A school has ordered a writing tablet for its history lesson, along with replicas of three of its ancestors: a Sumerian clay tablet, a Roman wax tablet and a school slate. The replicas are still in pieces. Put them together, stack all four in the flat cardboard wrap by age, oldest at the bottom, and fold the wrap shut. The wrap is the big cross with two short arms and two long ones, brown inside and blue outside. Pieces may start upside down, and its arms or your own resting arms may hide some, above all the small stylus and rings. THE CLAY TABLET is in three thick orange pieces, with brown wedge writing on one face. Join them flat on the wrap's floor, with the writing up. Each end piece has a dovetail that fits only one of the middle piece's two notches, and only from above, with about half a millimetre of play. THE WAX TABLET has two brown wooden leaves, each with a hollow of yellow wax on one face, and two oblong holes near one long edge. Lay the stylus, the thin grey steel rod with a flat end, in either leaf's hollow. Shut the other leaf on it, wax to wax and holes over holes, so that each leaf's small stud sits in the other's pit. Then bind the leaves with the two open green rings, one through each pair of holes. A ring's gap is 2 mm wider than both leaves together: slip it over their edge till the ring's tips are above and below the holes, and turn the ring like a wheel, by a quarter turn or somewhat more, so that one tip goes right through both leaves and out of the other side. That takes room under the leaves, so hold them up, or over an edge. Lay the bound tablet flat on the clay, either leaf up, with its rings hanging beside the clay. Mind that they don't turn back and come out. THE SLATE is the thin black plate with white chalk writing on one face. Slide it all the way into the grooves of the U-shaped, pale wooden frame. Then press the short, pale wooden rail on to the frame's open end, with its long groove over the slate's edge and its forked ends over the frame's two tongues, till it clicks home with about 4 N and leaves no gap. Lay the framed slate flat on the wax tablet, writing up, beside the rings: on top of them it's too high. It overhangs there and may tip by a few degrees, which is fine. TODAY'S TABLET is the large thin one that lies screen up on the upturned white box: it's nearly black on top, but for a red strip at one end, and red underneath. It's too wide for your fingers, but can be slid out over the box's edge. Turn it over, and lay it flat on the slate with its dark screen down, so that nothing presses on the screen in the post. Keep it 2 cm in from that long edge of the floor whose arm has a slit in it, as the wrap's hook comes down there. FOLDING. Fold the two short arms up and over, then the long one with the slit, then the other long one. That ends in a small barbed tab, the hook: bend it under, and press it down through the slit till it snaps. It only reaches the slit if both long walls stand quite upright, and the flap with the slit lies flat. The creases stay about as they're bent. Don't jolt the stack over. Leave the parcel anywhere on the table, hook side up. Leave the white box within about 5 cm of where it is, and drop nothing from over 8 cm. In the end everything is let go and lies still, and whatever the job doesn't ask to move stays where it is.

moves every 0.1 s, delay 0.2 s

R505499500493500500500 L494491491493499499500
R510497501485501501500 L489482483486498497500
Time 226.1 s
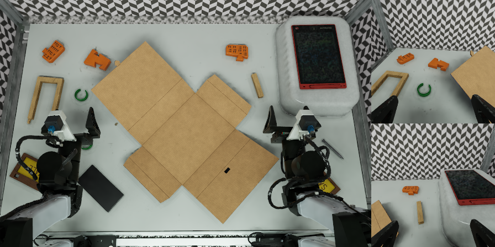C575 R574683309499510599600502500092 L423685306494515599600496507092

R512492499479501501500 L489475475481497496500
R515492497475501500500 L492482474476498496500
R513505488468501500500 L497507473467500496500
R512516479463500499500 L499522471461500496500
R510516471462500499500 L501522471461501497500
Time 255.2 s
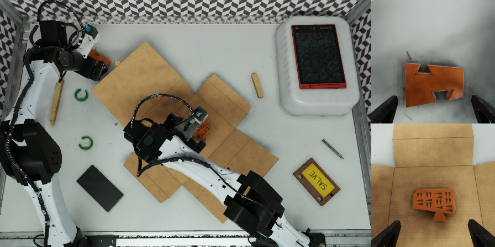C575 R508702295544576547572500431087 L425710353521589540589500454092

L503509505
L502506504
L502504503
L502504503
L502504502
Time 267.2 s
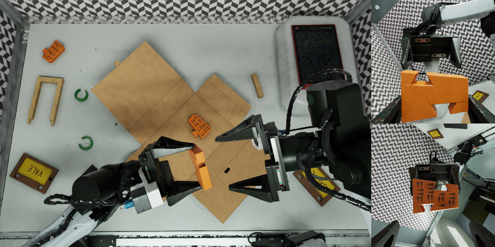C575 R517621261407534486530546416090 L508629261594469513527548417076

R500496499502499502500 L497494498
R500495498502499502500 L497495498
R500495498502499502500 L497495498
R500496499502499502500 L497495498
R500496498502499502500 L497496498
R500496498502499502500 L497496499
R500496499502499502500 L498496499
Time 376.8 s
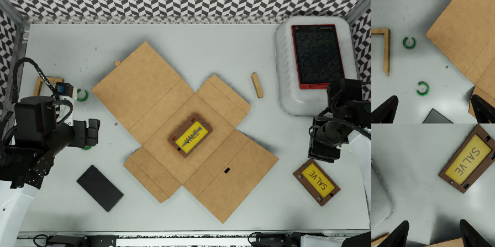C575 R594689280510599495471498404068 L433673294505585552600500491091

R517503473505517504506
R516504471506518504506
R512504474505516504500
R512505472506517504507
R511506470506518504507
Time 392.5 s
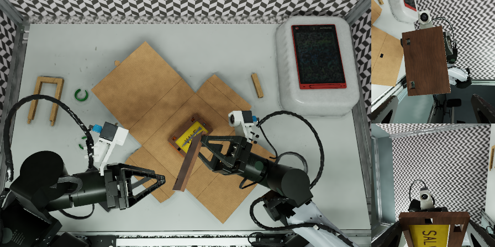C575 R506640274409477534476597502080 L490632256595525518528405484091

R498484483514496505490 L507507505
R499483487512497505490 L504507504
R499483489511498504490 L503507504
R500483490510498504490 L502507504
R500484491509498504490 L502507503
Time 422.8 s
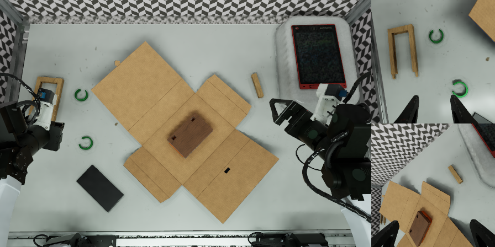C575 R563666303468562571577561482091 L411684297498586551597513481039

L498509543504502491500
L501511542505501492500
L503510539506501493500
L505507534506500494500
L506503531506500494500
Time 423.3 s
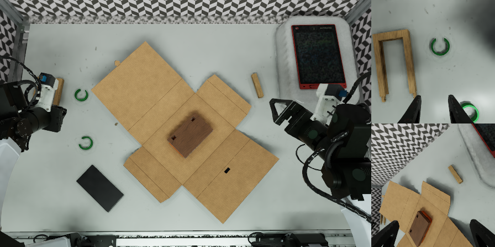C575 R563666303468562571577561482091 L409695309506588547598504481033

L504497528507500495500
L506496524507501496500
L506496521506501497500
L507496520506501497500
L507496519505501497500
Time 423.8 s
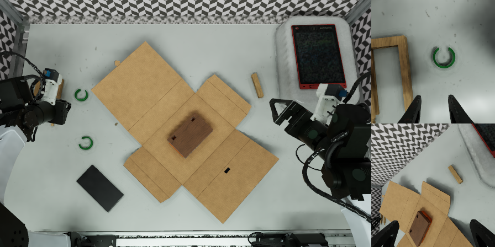C575 R563666303468562571577561482091 L409700314508588548598501482033

L506495518505501497500
L506495517505501497500
L506496517505501497500
L506494516505501497500
L506493515505501497500
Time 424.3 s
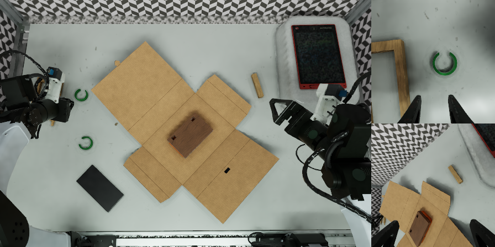C575 R563666303468562571577561482091 L409703317508587548598501482033

L505490513505501497500
L505489513505501498500
L505489512504501498500
L505489511504501498500
L505489511504501498500
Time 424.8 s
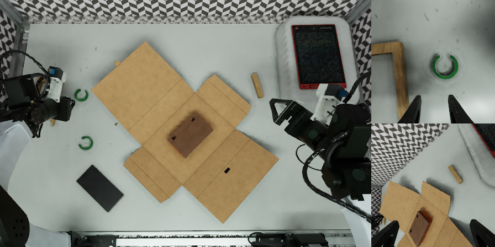C575 R563666303468562571577561482091 L409704318509587548598500482033

L504490510504501498500
L504490510504501498500
L504490510504501498500
L504490510504501498500
L504491510504501498500
L504491509503501498500
L504494506502501498500
L503497504
L503498502
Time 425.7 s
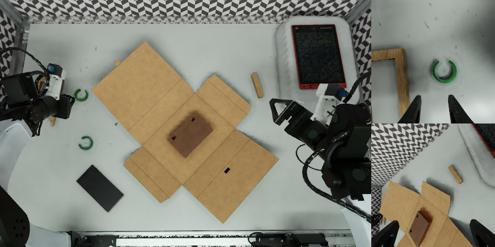C575 R563666303468562571577561482091 L410702320509586551598501481033

L503498502
L503498502
L503498502
L502498502
L502498502
L502498502
L502498502
L502498502
L502498502
L502499501
hold
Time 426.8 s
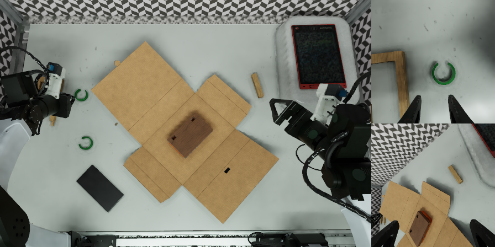C575 R563666303468562571577561482091 L410702320510585552598500481033

L501501499
L501501499
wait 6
L501510505500496500500
L501516511500493500500
L500519514500492500500
L497516514501493501500
L494510514503494502500
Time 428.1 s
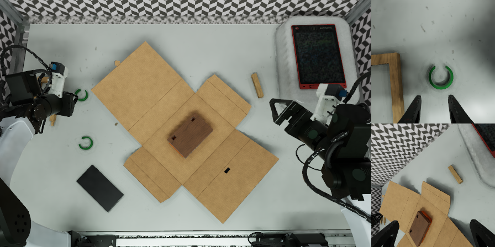C575 R563666303468562571577561482091 L413706322511586549599497483033

L493505515504495503500
L494502513504496503500
L495502512504497503500
L495503510503498503500
L494504510503498503500
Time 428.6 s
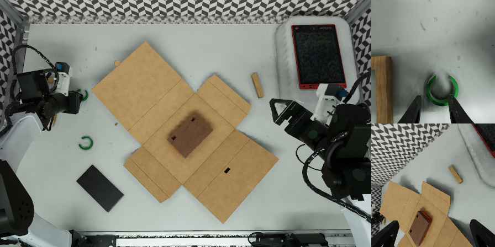C575 R563666303468562571577561482091 L413711325510586550599496487033

L495506510502498503500
L495504508502498503500
L495501507502498503500
L495500504502498503500
L494500504502498503500
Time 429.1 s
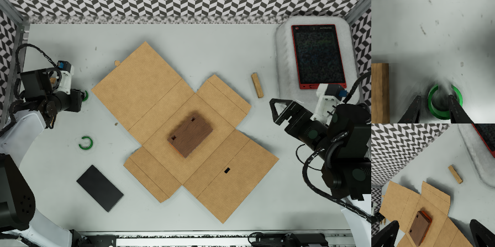C575 R563666303468562571577561482091 L413713327509586551599496488033

L494500503502499503500
L495500503502499503500
L495500502501499503500
L495500502501499503500
L495501502501499503500
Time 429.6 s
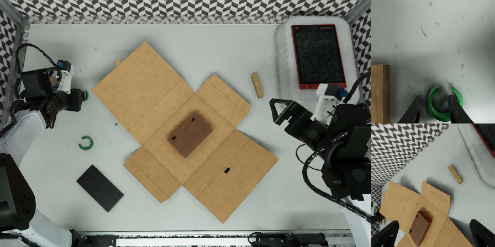C575 R563666303468562571577561482091 L413713327509585551599497488033

L495501502501499503500
L495500502501499503500
L495500502501499503500
L495500502501499503500
L495500502501499503500
L495500502501499503500
L495500502501499503500
L497500502
L498500501
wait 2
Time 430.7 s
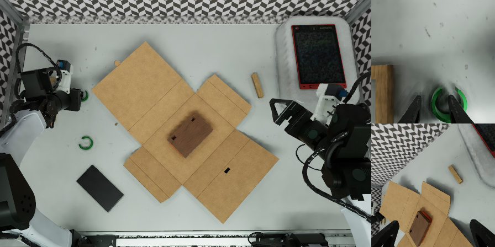C575 R563666303468562571577561482091 L412713328507585552599499489033

L499500500501500500467
L499500500501500500467
L500501500500500500487
L500503497499500500495
L500502497499500500495
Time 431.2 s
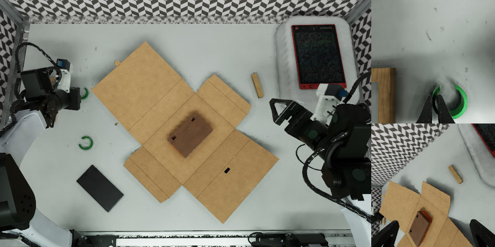C575 R563666303468562571577561482091 L412712329506585553599499489006

L500502497499500500495
L500502497
L500502497
L500502497
L500502497
L500502497
L500502497
L500502497
L500502497
L500502497
L500502498
L500502498
L500502498
L500502498
R486503505493501502500 L500491498
R472506510485502504500 L500480498
R474506508486503503500 L500480498
R472510503483504503500 L500465499
R473515498479507501500 L500450503
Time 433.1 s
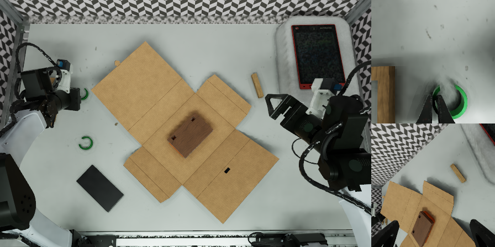C575 R557666307465566567576561479091 L412712327506586551599499489006

R474513500481506501500 L499446506504500500495
R470517497479507499500 L498454507505500500495
R470521493478509497500 L499470504504500500495
R471519493479508496500 L500482502
R470521490480508495500 L501484503
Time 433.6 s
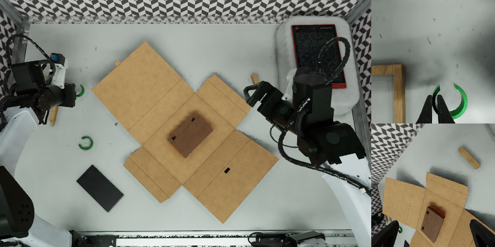C575 R544669309468578554574556463091 L412703327507586550599499489006

R472523486479510493500 L500483505504500500495
R471522485480509492500 L500482506504500500495
R469523482481509489500 L500482506504500500495
R472524478482510487500 L500482506504500500495
R472525476482510486500 L499482507504500500495
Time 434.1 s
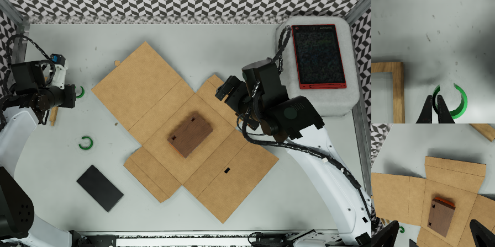C575 R528674308474589538574543449091 L412703326507587549599498489006

R485520479486508488500 L499481507505500500495
R488520477488508486500 L499482507505500500495
R487520474488508484500 L500483507505500500495
R480521473489509482500 L500483507505500500495
R485520475490506485500 L500483507505500500495
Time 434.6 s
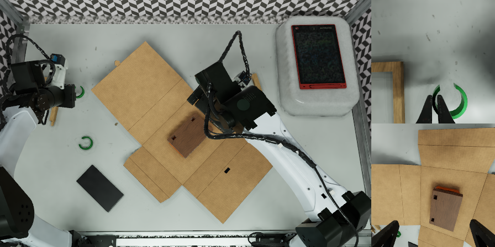C575 R516680304487595527575528440091 L412703326507587549599498489006

R490522471491507483500 L500483507505500500495
R495519472493507483500 L500483507505500500495
R494517474494507482500 L500484506504500500495
R494518473494505483500 L500487506503500500495
R500515476495504485500 L500493503
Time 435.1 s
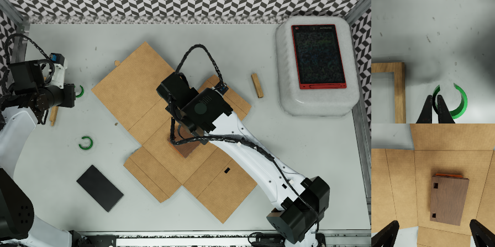C575 R504686297499598522574515435091 L412700327506586551599499489006

R509515482496504486500
R513515487497503488500
R513515491497503490500
R512516491497502490500
R511518490497501490500
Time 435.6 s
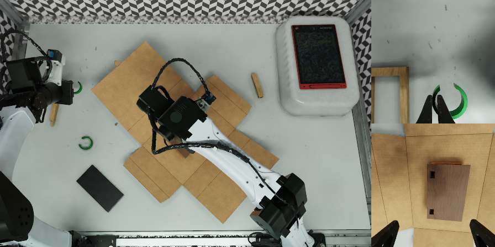C575 R500690293506598520573509433091 L411699328506585552599500489006

R511520490497501490500
R510521489497500490500
R510519490497500491500
R510516490497500491500
R510513491497500492500
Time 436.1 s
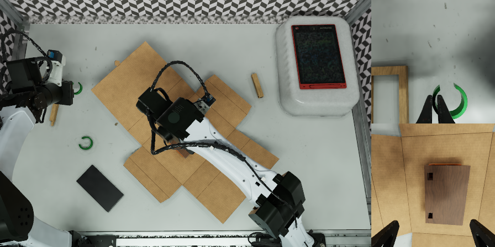C575 R501693293509598520573507432091 L412699328507585552599499489006

R510511491497500492500
R510511490497500492500
R511511490497500492500
R511511490497500492500
R511511489497500492500
R511510490497500492500
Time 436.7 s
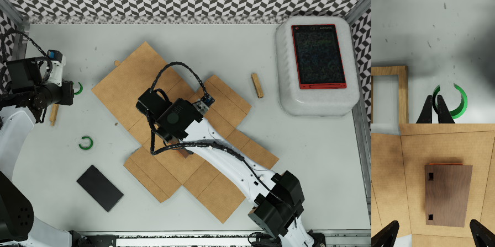C575 R500694293509598520573508432091 L412699328507585552599499489006

R511509490497500492500
R511509490497500492500
R511509490497500492500
R511509490497500492500
R511509490497500492500
R511509490497500492500
R510508490497500492500
R508506492497500494500
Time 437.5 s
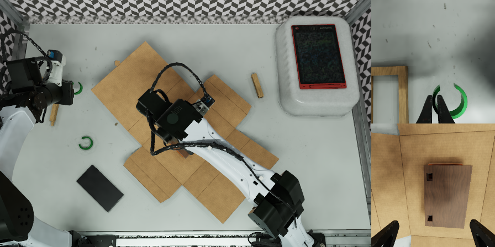C575 R501694293510597520573506432091 L412699328507585552599499489006

R506504495498500496500
R505501497499500497500
R505501497
R504501497
R504501497
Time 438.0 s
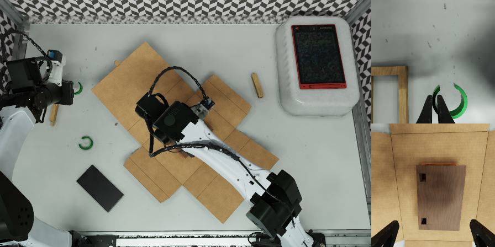C575 R502696292514597519573503432091 L412699328507585552599499489006

R503500497
R503500497
R503500497
R503500497
R503500497
R503500498
R502500498
R502500498
R502500498
R502500498
R502500498
R502500498
R502500499
hold
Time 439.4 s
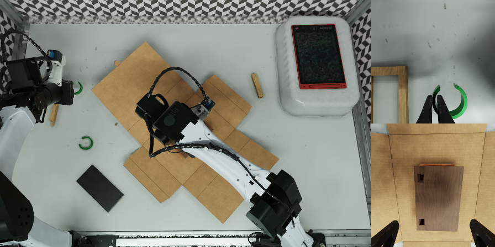C575 R503696291515597518573501432091 L412699328507585552599499489006

hold
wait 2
R503506501
R504511502500501500500
R504513503
R501507506502502503500
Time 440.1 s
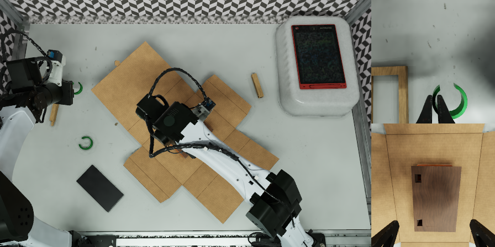C575 R504698290518597516573498432091 L412699328507585552599499489006

R498504508503502504500
R497502508503502504500
R498502508503502504500
R499503507503502503500
R501504507502502503500
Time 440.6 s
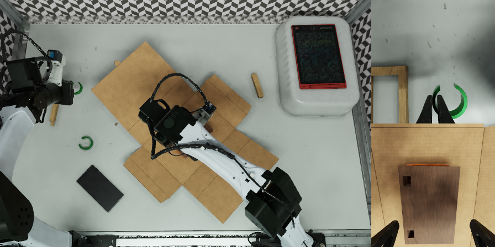C575 R505702289519597516573497432091 L412699328507585552599499489006

R500501508503502504500
R499498508503502504500
R499495508503501504500
R499495508503501503500
R499495508503502503500
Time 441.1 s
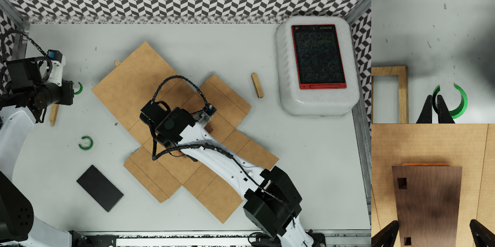C575 R506705289519597515573497431091 L412699328507585552599499489006

R499495508503501504500
R499495508503501504500
R499495508503501503500
R499495508502501503500
R499495508502501503500
R499495508502501503500
R499495508502501503500
R499495508502501503500
R499495508502501503500
R499495507502501503500
R497495503502500503500
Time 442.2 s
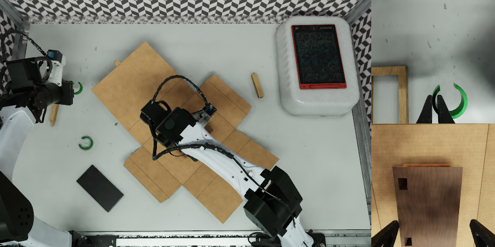C575 R506705290518597516572498431091 L412699328507585552599499489006

R495495500
R496495499
R497495497
R497495497
R498495497
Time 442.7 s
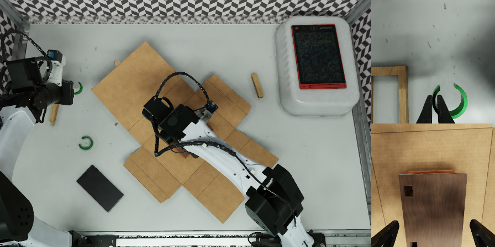C575 R506705292517597517571500430091 L412699328507585552599499489006

R498495496
R498495497
R498495497
R498495496
R499499497
R499503498
R500505499
R500503499
R500504499
R501505499
R501507498
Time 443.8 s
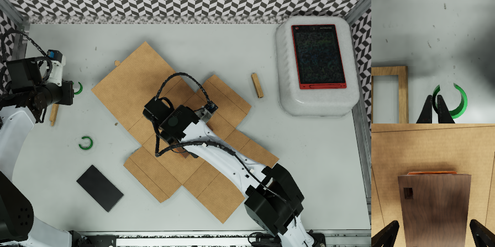C575 R506707293516597518571501430091 L412699328507585552599499489006

R501507499
R500505498
R499503498
R500502497
R500502496
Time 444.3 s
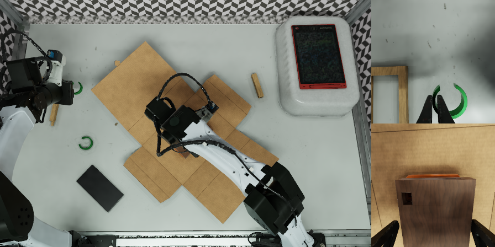C575 R506708293516597518571502430091 L412699328507585552599499489006

R500502496
R500502496
R501502496
R501502496
R500502496
R501502496
R500502495
R500502495
R501502495
R501502496
R500501495
R500501496
R500501496
R500501496
R500501496
R500501496
R500501496
R500501496
R500501496
R500501496
R500500497
R498500497
R498499497
R498499497
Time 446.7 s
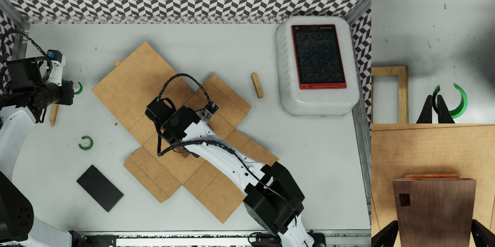C575 R506709293516597518572501430091 L412699328507585552599499489006

R499499498
R499499498
R499499498
R499499498
R499499498
R499499498
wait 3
R500499499501500500474
R500499499501501500474
R500499500501501500485
R500499501501500500486
R500499501501500500486
hold
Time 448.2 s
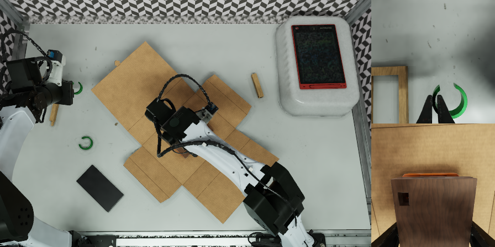C575 R506709292516597517572501430080 L412699328507585552599499489006

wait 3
R500488501 L501481507505503506495
R500477500 L501462514510506512495
R505457498499501502490 L501442518515508517495
R509437498498502505490 L502428520518510520495
R521434489494503511490 L503423515519509521495
R532439478489503516490 L502424511518509522495
R538456473487503516490 L504435504516507520495
R533471471487502515490 L504443501514506518495
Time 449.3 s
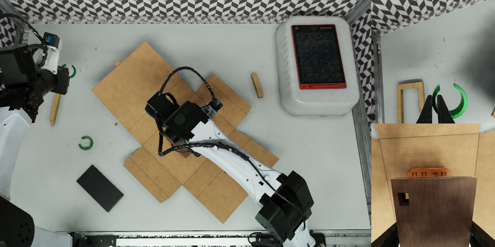C575 R510691289508599514570504429080 L413674334497573568595523480006

R522481472488500515490 L504449499512505516495
R511489480490499512490 L501463500509503512495
R508486480492498513490 L503462498509503511495
R510484480493499515490 L505459495510504510495
R515482475493500517490 L508451492512505511495
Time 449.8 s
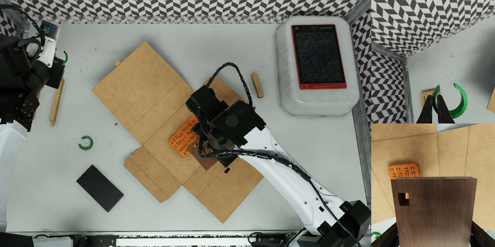C575 R521682279494600501567505426080 L416657334491562578589541477006

R509482483496500515490 L507458494511504509495
R501488492498499511490 L509457492511504508495
R495495499499498506490 L511459490512505508495
R495500502498498504490 L514456486512506508495
R497500503499499503490 L511464489511504507495
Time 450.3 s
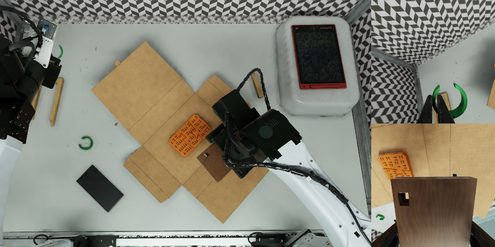C575 R526677272481598495565509425080 L419644331491552585583551477006

R497500504 L516470486511506505495
R498500504 L521478484510508505495
R498501504 L526482481510511504495
R498500504 L534488481511514502495
R498500504 L540494483511517500495
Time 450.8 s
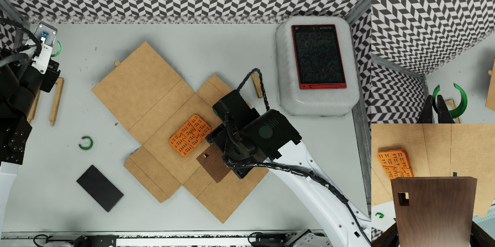C575 R526677272481598495566509425080 L426630324496540592577559477006

R498501504 L538501488509516499495
R498501504 L540508493508517497495
R498500504 L541513495507517496495
R498500504 L542516495507518495495
R498501504 L543518494507518495495
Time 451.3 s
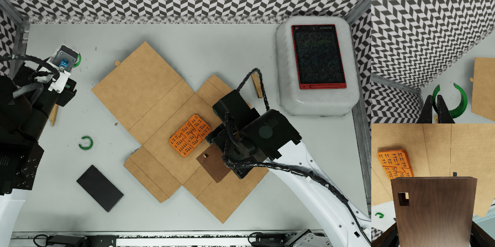C575 R526677272481598495566509425080 L440631319515531594573560469006

R498500504 L542517494507518494495
R498500504 L544517493507518493495
R498500504 L532509495506513494495
R498500504 L532511494506513494495
R498500504 L533516493505513494495
